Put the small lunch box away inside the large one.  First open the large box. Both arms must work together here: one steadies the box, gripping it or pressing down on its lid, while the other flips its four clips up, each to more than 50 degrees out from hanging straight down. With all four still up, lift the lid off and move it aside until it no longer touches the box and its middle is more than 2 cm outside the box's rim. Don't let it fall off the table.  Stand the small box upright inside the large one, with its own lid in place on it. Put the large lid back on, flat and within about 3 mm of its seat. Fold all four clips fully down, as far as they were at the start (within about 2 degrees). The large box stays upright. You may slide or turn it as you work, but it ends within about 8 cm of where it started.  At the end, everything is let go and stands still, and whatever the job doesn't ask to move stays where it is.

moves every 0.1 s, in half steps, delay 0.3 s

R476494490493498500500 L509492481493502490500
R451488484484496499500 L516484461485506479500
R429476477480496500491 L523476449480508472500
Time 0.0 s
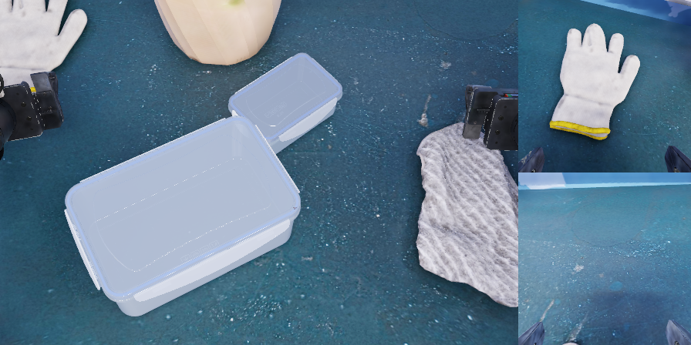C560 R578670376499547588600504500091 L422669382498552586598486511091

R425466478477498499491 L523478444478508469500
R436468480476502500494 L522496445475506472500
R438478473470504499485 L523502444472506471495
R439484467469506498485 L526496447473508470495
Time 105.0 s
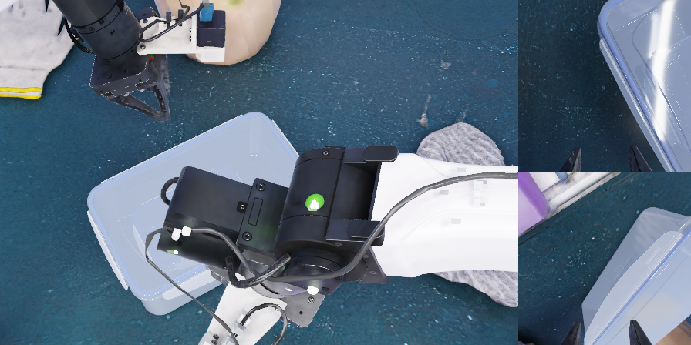C560 R496654312481594527416470545040 L472657364533594492501491400040

R525476497 L476478490505498511500
R514478499 L480482497506498508500
R507476500 L484482499506498505500
R506476501 L487482502508498504500
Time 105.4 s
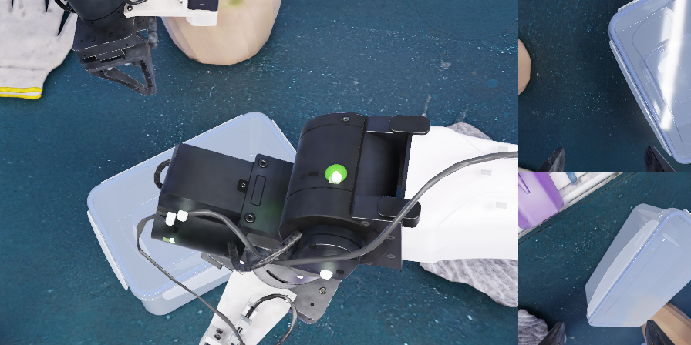C560 R498645310484595526415473546059 L470646366529596498501497400059

R503476500502502506500 L490480503510498503500
R498482501 L492482503508498501500
R496490501 L495488504
L498498504
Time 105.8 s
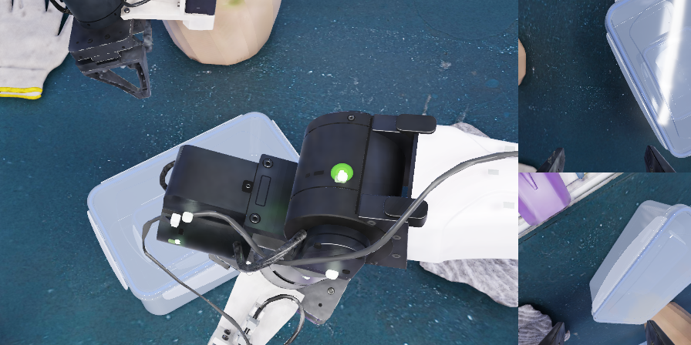C560 R500644310486595527415474546059 L468645365526596498502497400059

L500504503
L502504503
L502504503
L502504503
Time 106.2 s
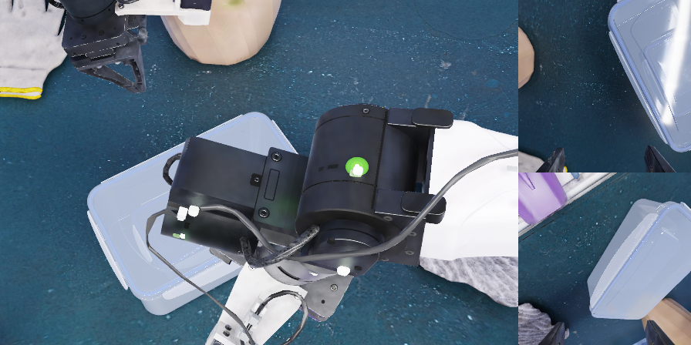C560 R500642310484595527416472546059 L467643365526597501502501400059

L502504503
L502504503
L502504503
L501504502
L501504502
L501502502
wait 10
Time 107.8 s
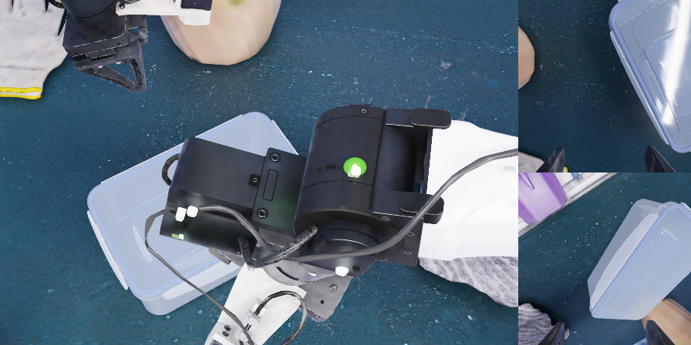C560 R500642310484595527416472546059 L467643365526597501502501400059

hold
hold
hold
hold
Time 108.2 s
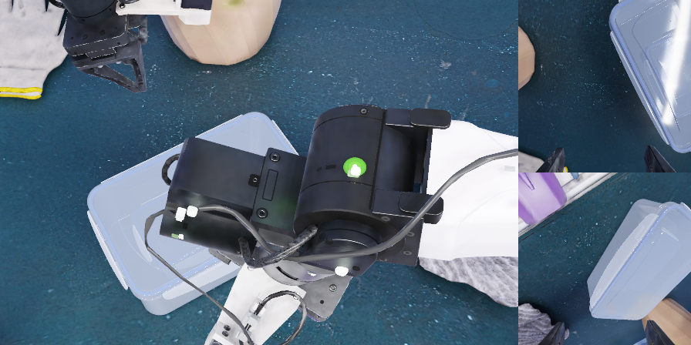C560 R500642310484595527416472546059 L467643365526597501502501400059

hold
hold
hold
hold
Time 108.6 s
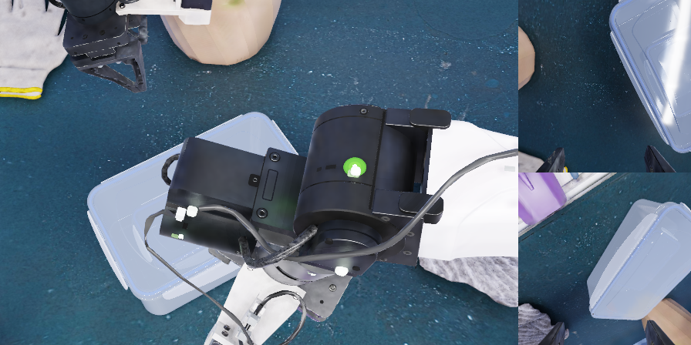C560 R500642310484595527416472546059 L467643365526597501502501400059

done
